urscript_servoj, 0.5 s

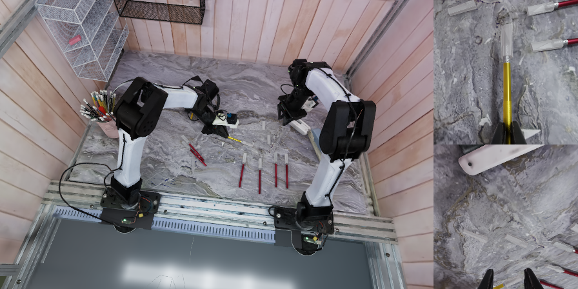R joints 11 111 92 -73 -8 73, 346 -219 101, -7 13 -99, -88 -47 0, 24. L joints -31 119 75 -34 44 70, 293 -3 33, -21 -67 -71, -96 28 2, 6. Camera -192 -1 850, 47 3 -88, 11 -99 2
servoj([0.1910, 1.9455, 1.6085, -1.2816, -0.1320, 1.2666]) # right
rq_move(189) # right
servoj([-0.5396, 2.0839, 1.3173, -0.5865, 0.7640, 1.2230]) # left
rq_move(237) # left

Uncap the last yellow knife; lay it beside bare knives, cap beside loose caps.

servoj([0.2101, 1.9542, 1.6205, -1.2821, -0.1334, 1.2854]) # right
rq_move(145) # right
servoj([-0.5530, 1.7408, 0.9965, -0.2907, 0.6068, 0.7557]) # left
rq_move(255) # left
